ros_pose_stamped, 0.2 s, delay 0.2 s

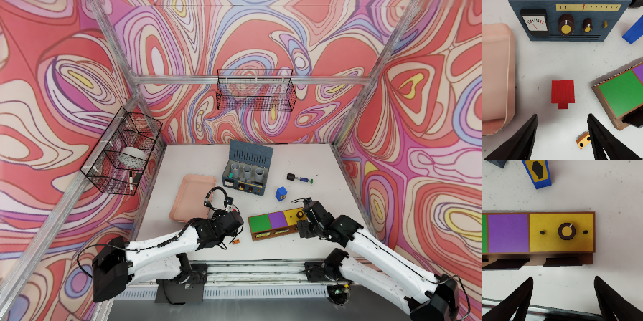R 161 -226 88, 41 5 -91, 16 -99 2, 78. L 190 117 101, 62 -16 -77, -26 -97 -1, 63. Camera -121 64 886, 64 -1 -77, -1 -100 0
right_pose: {position: {x: 0.1611, y: -0.2262, z: 0.0885}, orientation: {x: -0.975, y: -0.082, z: -0.209, w: 0.009}}
right_gripper: {position: 0.0782}
left_pose: {position: {x: 0.1899, y: 0.1174, z: 0.1010}, orientation: {x: 0.932, y: -0.125, z: 0.339, w: 0.040}}
left_gripper: {position: 0.0634}

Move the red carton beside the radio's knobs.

right_pose: {position: {x: 0.1611, y: -0.2262, z: 0.0884}, orientation: {x: -0.975, y: -0.082, z: -0.208, w: 0.008}}
right_gripper: {position: 0.0785}
left_pose: {position: {x: 0.2184, y: 0.1042, z: 0.0791}, orientation: {x: 0.925, y: -0.124, z: 0.354, w: 0.054}}
left_gripper: {position: 0.0640}
